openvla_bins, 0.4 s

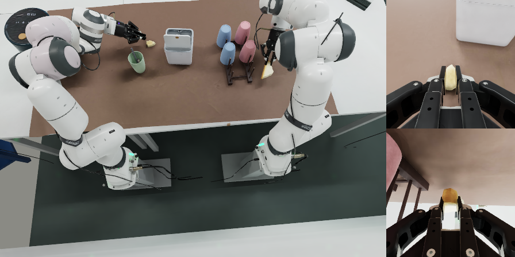R 393 -342 1167, -14 87 48, 99 14 4, 23. L -273 -504 1227, 82 6 57, 13 95 -29, 16. Camera 1098, -1 -29 -96

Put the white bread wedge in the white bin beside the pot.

115 102 67 153 77 117 0 128 129 128 127 128 128 46
